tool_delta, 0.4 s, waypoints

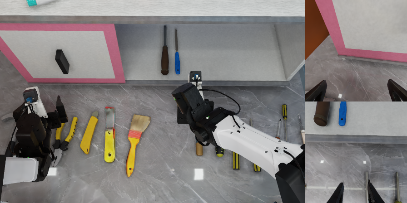R 114 801 356, 1 78 62, 100 -1 0, 38. L -347 795 364, -21 34 92, 98 8 20, 96. Camera 879, -1 91 42, 100 1 0

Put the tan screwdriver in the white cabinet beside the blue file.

R443516457502507503505 L500500500
